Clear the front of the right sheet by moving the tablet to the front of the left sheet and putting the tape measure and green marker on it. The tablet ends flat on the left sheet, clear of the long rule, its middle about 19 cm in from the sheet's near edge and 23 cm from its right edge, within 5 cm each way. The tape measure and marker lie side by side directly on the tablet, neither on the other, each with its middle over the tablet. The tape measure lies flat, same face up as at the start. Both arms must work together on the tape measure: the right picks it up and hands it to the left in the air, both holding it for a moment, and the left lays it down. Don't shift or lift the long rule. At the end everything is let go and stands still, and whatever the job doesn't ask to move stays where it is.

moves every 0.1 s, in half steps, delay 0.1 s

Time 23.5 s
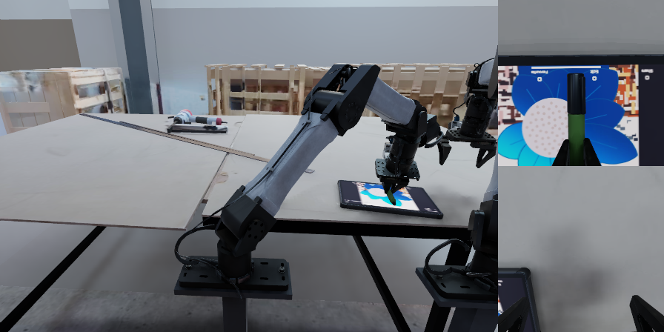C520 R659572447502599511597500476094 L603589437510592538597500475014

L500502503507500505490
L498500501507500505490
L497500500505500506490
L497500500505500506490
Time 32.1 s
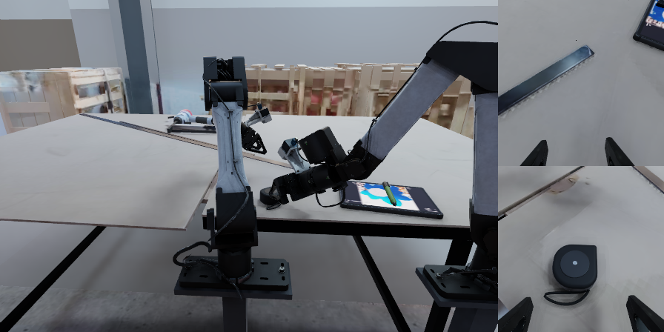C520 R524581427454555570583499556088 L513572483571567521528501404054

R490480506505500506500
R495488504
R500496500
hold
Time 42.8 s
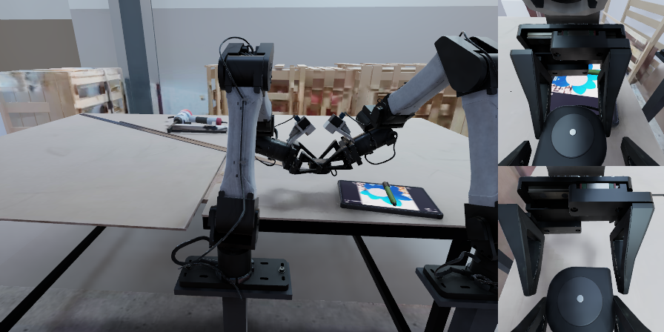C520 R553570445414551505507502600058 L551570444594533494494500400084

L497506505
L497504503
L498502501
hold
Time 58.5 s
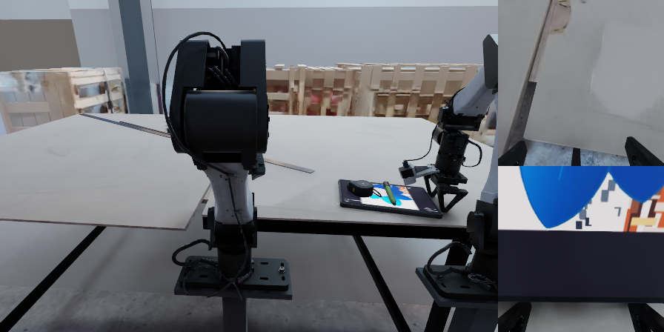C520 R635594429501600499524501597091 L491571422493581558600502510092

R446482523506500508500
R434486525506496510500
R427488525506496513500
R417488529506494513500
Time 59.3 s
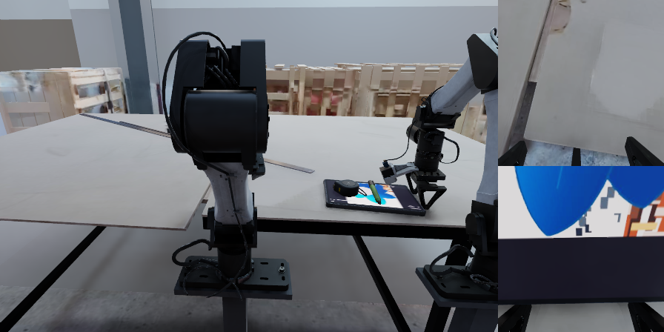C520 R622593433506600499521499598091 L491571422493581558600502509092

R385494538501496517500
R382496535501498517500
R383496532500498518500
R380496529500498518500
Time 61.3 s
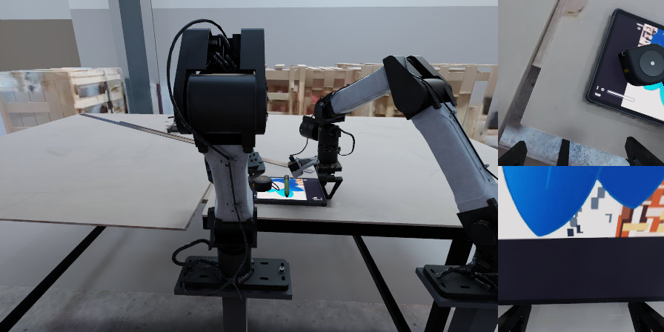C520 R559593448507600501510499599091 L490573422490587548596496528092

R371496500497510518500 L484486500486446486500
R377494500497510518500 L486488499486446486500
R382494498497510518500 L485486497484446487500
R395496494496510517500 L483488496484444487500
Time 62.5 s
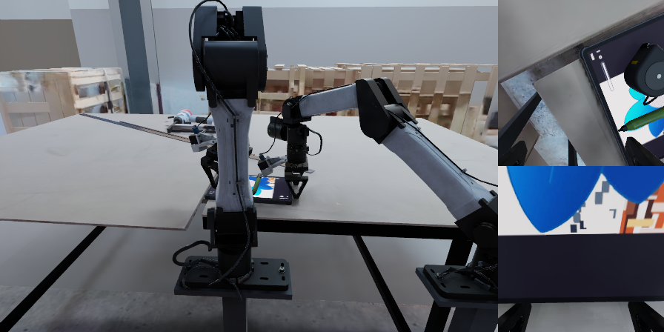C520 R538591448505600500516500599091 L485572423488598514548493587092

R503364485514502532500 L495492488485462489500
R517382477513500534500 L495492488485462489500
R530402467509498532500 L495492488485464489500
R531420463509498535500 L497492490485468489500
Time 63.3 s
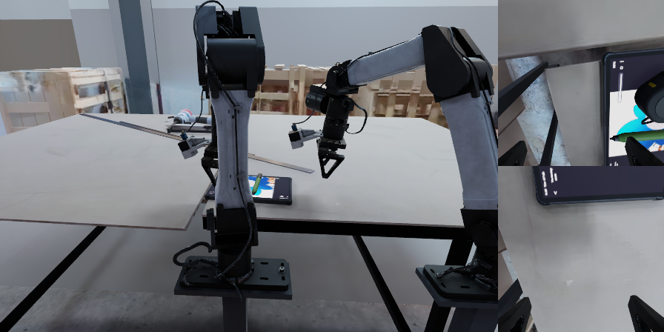C520 R555571436489599504519498598091 L483572423495600503522498598092

R506450474511494541500 L534498503493492498500
R525454452507494542500 L547500509494494500500
R512450471509494535500 L539498509494496500500
R508446475510494536500 L548498517496494501500
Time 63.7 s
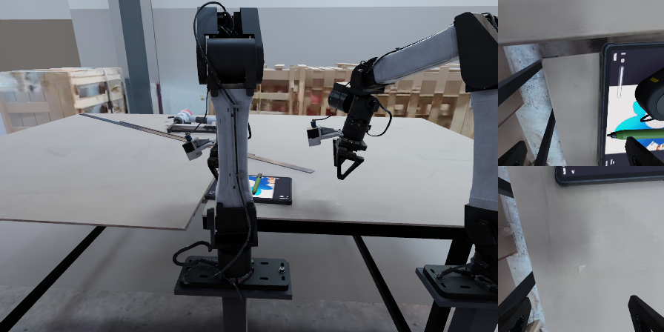C520 R565568429478597504521500598091 L488574425496600501520500598092

R509452471511492538500 L560500525497494500500
R525456452507492539500 L581504533
R516452466507492533500 L560502525498494501500
R509462471509492535500 L559502526498492501500
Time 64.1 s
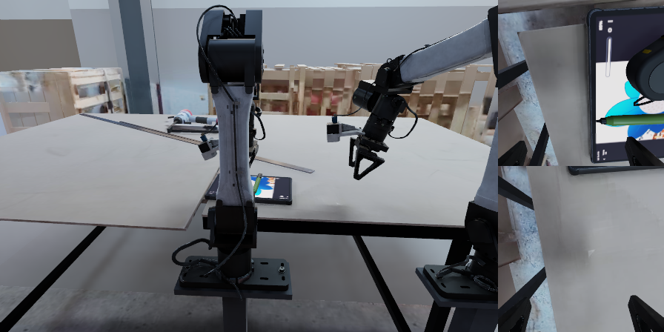C520 R571567424469595506521501598091 L497575428497600500521501598092

R510478463506490535500 L563502528498492501500
R521492451504490536500 L577504535497494503500
R511482470509492532500 L560504525497494503500
R488488486511490528500 L559504523497492503500
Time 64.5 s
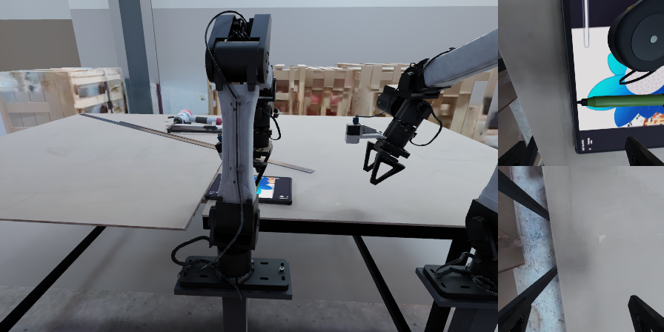C520 R579568417461592505522504598091 L508576434497600500521500598092

R473498499511490522500 L562504523497492503500
R473514502510492521500 L576506530497494503500
R475504508510494518500 L560504518497494503500
R473490512510496518500 L558504516495494504500
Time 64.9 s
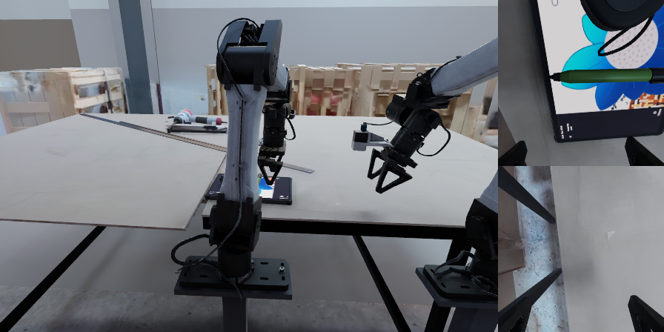C520 R580573414457590505519504598091 L518578439497600501520500598092

R475476516510496518500 L561504519495492504500
R475476514509496516500 L573506524495494504500
R477476509506498516500 L578516520494496505500
R477476507505498515500 L574522516492496506500
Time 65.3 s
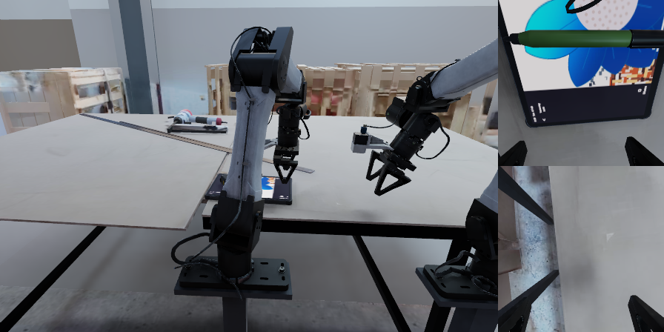C520 R579574415456589506518502598091 L529579445498600503519498598092

R478478505503498513500 L553520510492494506500
R484482506503498510500 L538530502492494506500
R491484508505500506500 L526536496492494506500
R495486507 L521538497494496505500
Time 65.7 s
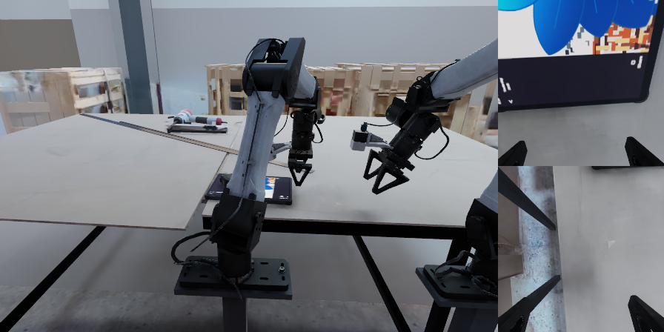C520 R577572415451587506517503599091 L538584449498600502518499598092

R498488507 L520538499495498504500
R500492506 L514532498
R500496503 L510528497
L508528494
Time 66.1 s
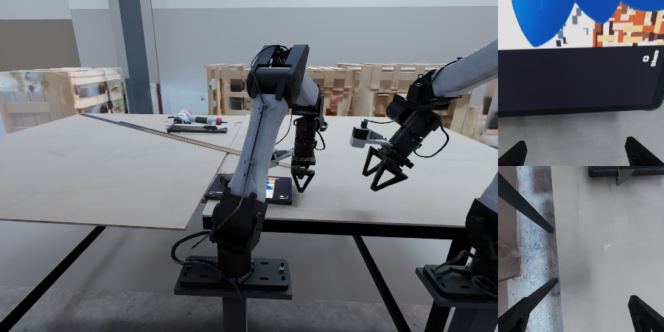C520 R577571416450586508517501599091 L541589450498600502518499598092

L505526488494498505500
L501530483492498506500
L502530480492500506500
L500532479492500506500
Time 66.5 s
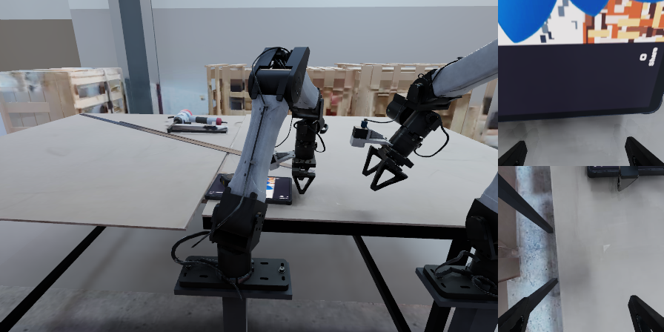C520 R577571416450586508517501598091 L541591451498600503517498599092

L499530480492500506500
L499524480492500506500
L500518482492500506500
L499514480492500506500
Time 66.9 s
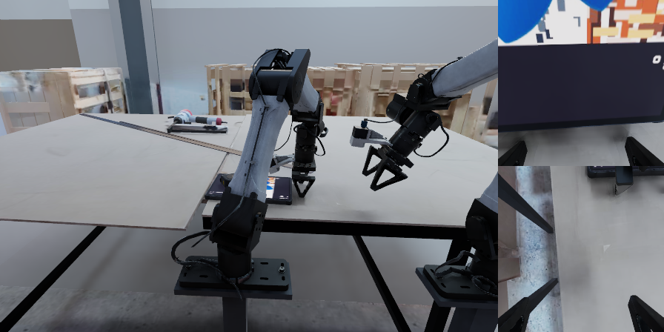C520 R577571416450586508517501598091 L542593451498600502517498598092

L499514480492500506500
L499514480492500506500
L499514480492500506500
L497514481492500506500
L499514483492500506500
L499514483491500505500
L499514483493500504500
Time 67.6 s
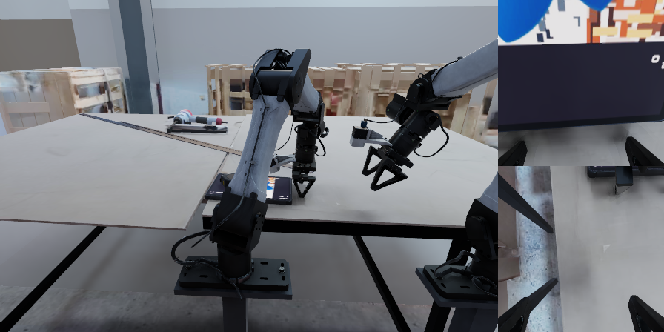C520 R577571416450586508517501598091 L542593451497600503517498598092

L499512483491500502500
L499514483491500502500
L499514483491500502500
L487492490494500502500
L474472501497500500500
L464472501
L458474507
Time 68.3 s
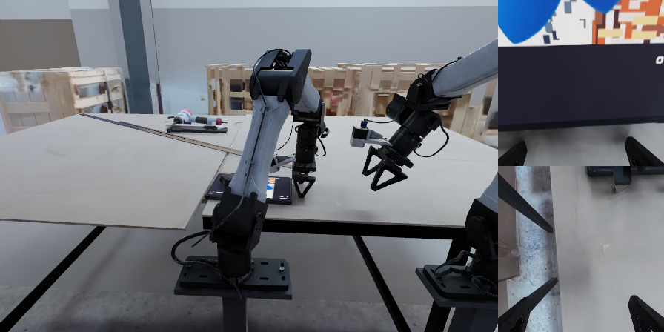C520 R577571416450586508517501598091 L541593450496600501517499598092

L455474512
L454474513
L456472516505500496500
L453472516
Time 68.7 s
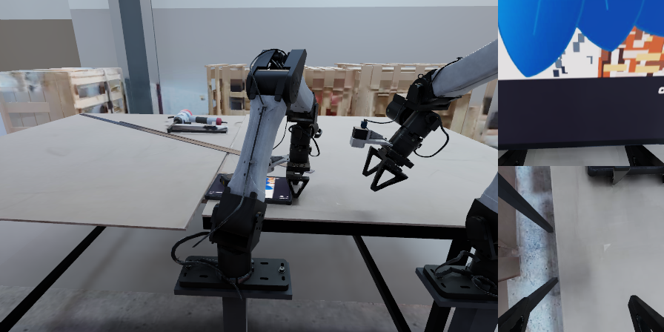C520 R577571416450586508517501598091 L537594450496600499517502599092

L439472521507496502500
L426472524507494505500
L413472527508492506500
L401472529508492506500
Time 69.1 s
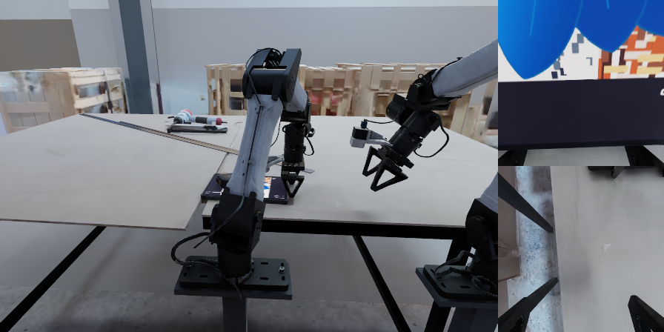C520 R577571416450586508517501598091 L533594451500600498516502599092

L391472530509492508500
L383472532508492509500
L380472529508492509500
L381472527508492509500
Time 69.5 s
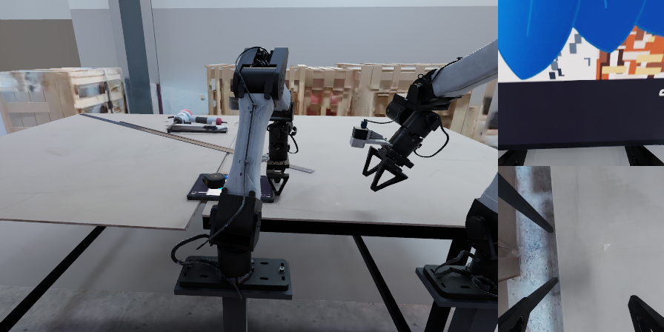C520 R577571416450586508517501598091 L522594454501600497511502599092

L380474523506492510500
L381478520506494510500
L382480516506496510500
L381480515505496512500
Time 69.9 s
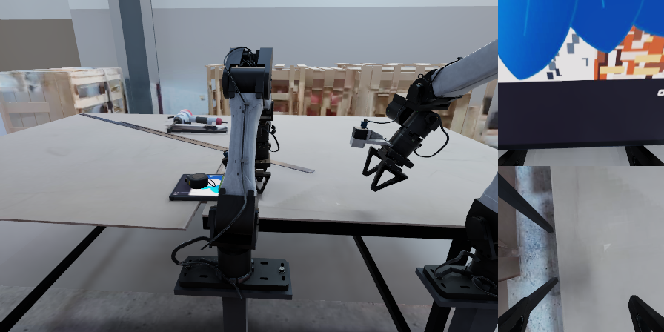C520 R577571416450586508517501598091 L508594457501600497505502600092

L381482515505496512500
L381482515505496512500
L380482513505498512500
L378482514505498512500
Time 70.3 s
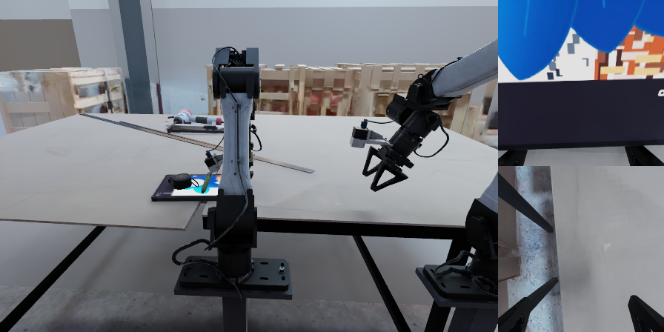C520 R577571416450586508517501598091 L495593458501600498501502600092

L378484514503498513500
L378486514503498513500
L381490512502498512500
L379490509502498512500
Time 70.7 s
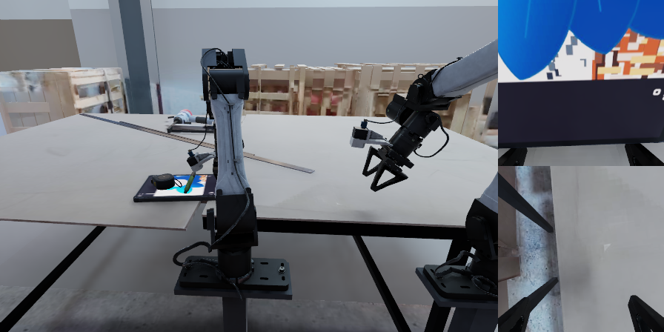C520 R577571416450586508517501598091 L481593460502600498498502600092

L377490507500496513500
L376490506500496513500
L376490503500496513500
L377490500500498513500
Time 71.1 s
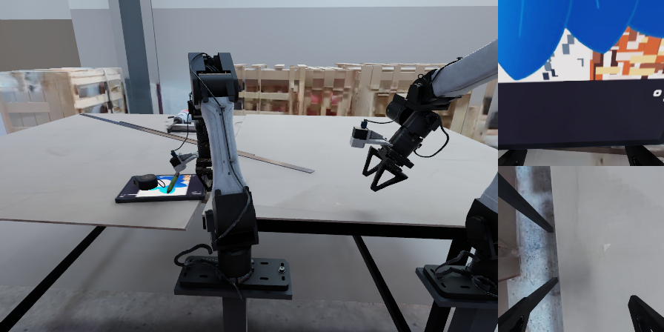C520 R577571416450586508517501598091 L468593461502600498495502600092

L375490498500496513500
L374490497500496513500
L378490496500496513500
L383490495500498513500
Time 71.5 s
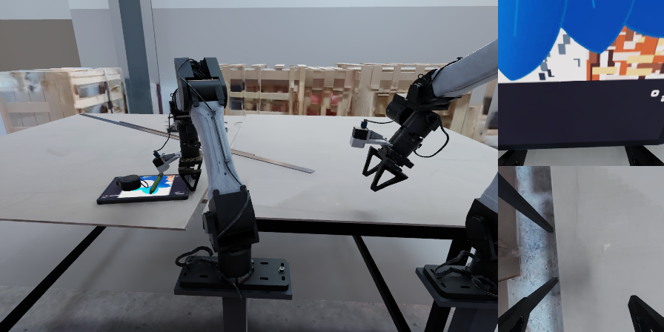C520 R577571416450586508517501598091 L455593461502600498491502600092

L394488493500498513500
L403490491499498514500
L424490491499500514500
L441490492500500513500
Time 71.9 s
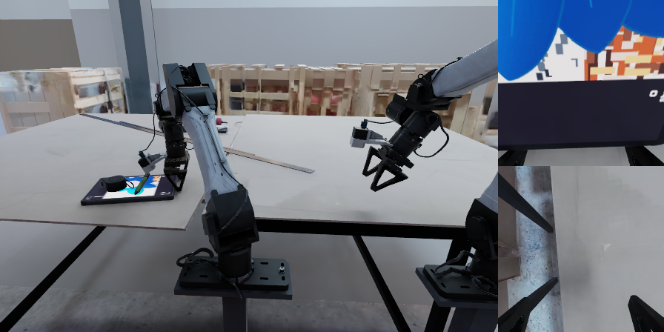C520 R577571416450586508517501598091 L444593461502600498489503599092

L462466496502500514500
L476444497500500516500
L493406498501500526500
L510370502503500534500
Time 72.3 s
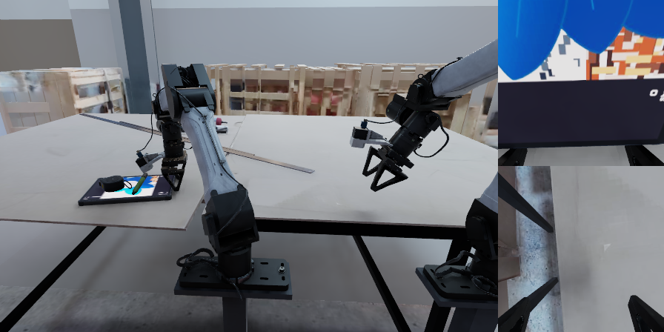C520 R577571416450586508517501598091 L443593461501600496489504599092

L515354505505498546500
L518346511510498555500
L505356509512496561500
L496370501511492562500
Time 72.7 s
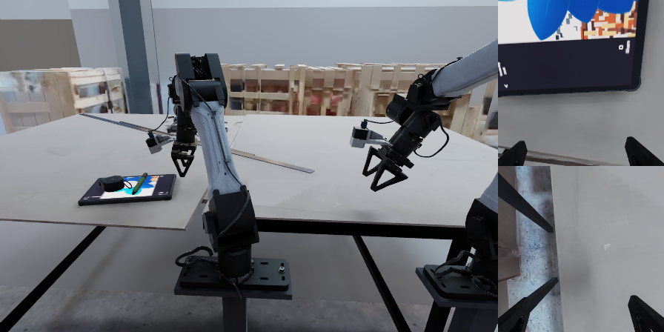C520 R577571416450586508517501598091 L451578463481598495492503600092

L490382495508490562500
L489386491506490563500
L488392492507492557500
L485392495510492552500
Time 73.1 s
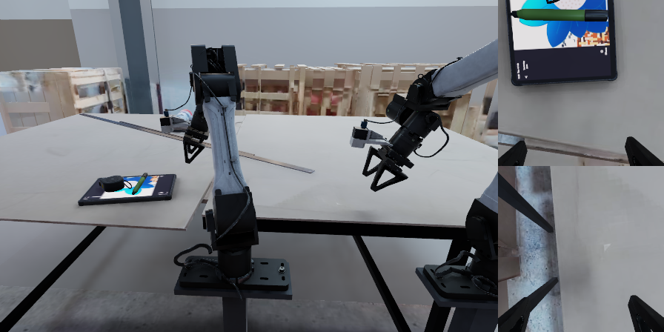C520 R577571416450586508517501598091 L454570463460591494491503600092

L476402497514492538500
L472414495515494527500
L471426493514494520500
L475432495513496515500
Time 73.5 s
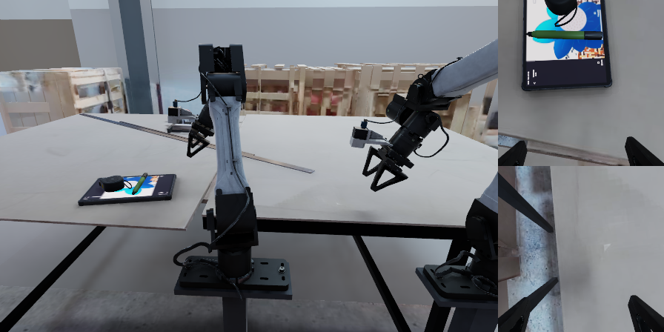C520 R577571416450586508517501598091 L455565463448585493489502599092

L478436495513498512500
L479438497513498510500
L483444499513498510500
L487462500508500506500
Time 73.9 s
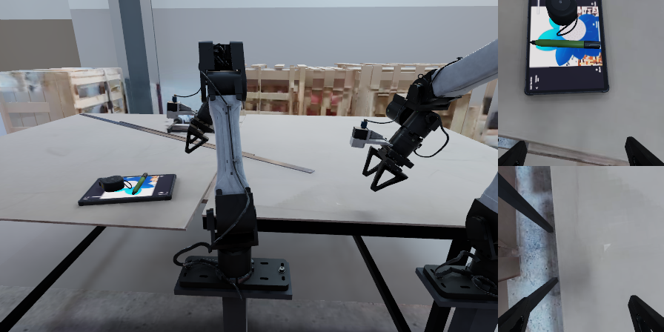C520 R577571416450586508517501598091 L454560463445583495489498599092

L493486501
L496504501
L497510500
L497510500
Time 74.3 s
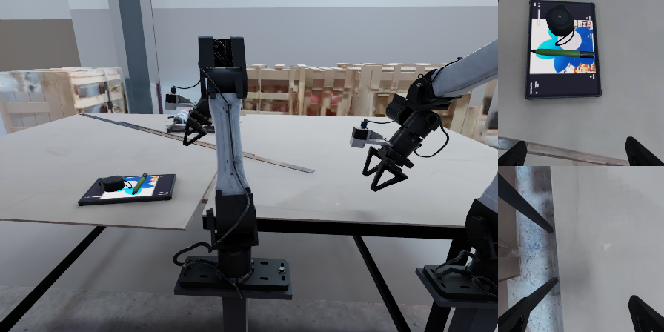C520 R577571416450586508517501598091 L453556463443582498489494599092

L498510501
L498510501
L501510502
L501510502
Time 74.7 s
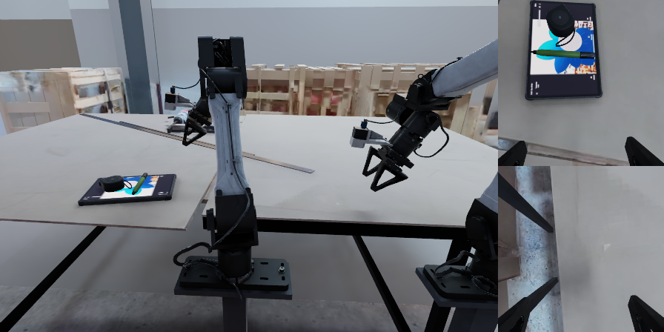C520 R577571416450586508517501598091 L452555462443582498489495599092

L501510502
L501510502
L501510502
L501508502
L501506502
L501504502
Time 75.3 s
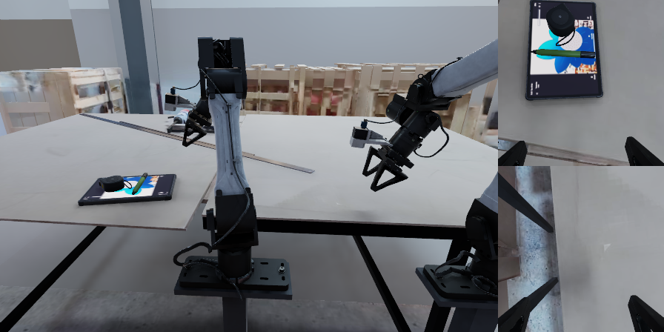C520 R577571416450586508517501598091 L452556463443582497489496599092

hold
hold
hold
hold
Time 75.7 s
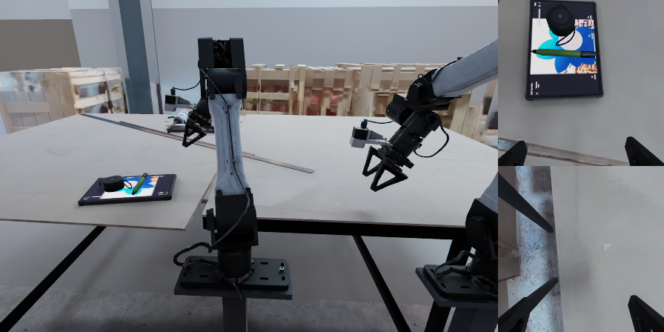C520 R577571416450586508517501598091 L452557463443582497489496599092

hold
hold
hold
hold
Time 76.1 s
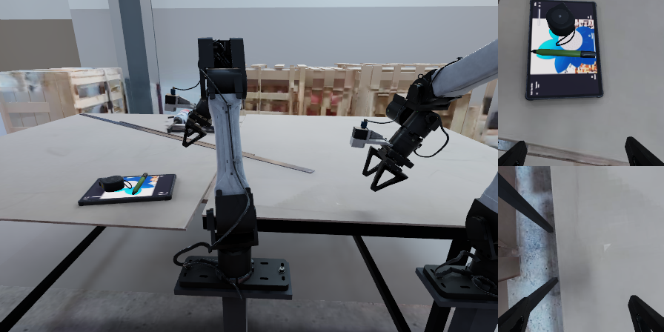C520 R577571416450586508517501598091 L452557463443582497489496599092

hold
hold
hold
hold
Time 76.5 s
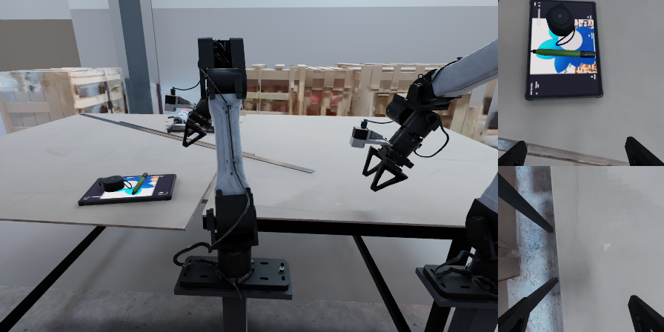C520 R577571416450586508517501598091 L452557463443582497489496599092

done
